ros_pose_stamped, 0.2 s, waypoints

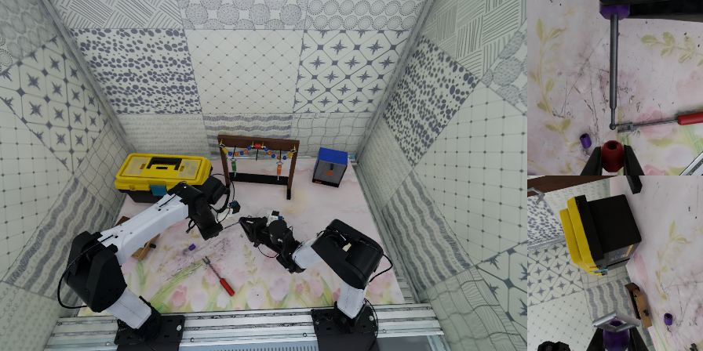R 312 17 119, 64 74 -20, -29 -1 -96, 16. L 264 117 142, 7 -12 -99, -87 -50 0, 17. Camera -97 -28 876, 64 -4 -77, -4 -100 2
right_pose: {position: {x: 0.3116, y: 0.0173, z: 0.1192}, orientation: {x: -0.692, y: 0.348, z: -0.155, w: 0.613}}
right_gripper: {position: 0.0163}
left_pose: {position: {x: 0.2644, y: 0.1173, z: 0.1415}, orientation: {x: 0.864, y: -0.498, z: 0.060, w: 0.035}}
left_gripper: {position: 0.0169}

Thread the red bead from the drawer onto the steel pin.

right_pose: {position: {x: 0.3116, y: 0.0173, z: 0.1191}, orientation: {x: -0.692, y: 0.348, z: -0.155, w: 0.613}}
right_gripper: {position: 0.0009}
left_pose: {position: {x: 0.2655, y: 0.1156, z: 0.1422}, orientation: {x: 0.864, y: -0.499, z: 0.063, w: 0.038}}
left_gripper: {position: 0.0025}
